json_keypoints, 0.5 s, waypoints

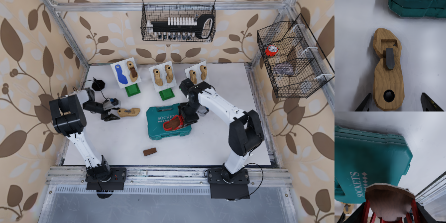R 254 -85 132, -14 29 -95, -94 -34 3, 61. L 340 291 41, 6 -71 -71, -99 -15 6, 63. Camera -122 -27 947, 47 3 -88, 1 -100 -2
{"right": {"points": [271.0, -119.8, 246.0, 292.6, -71.2, 131.1, 216.4, -98.4, 133.8]}, "left": {"points": [332.1, 375.8, 126.1, 299.0, 285.0, 43.9, 380.5, 297.4, 38.8]}}

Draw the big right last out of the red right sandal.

{"right": {"points": [273.2, -108.0, 235.2, 283.1, -66.1, 121.4, 244.0, -76.3, 121.4]}, "left": {"points": [336.7, 398.0, 153.4, 309.0, 307.0, 69.3, 391.2, 318.9, 70.3]}}
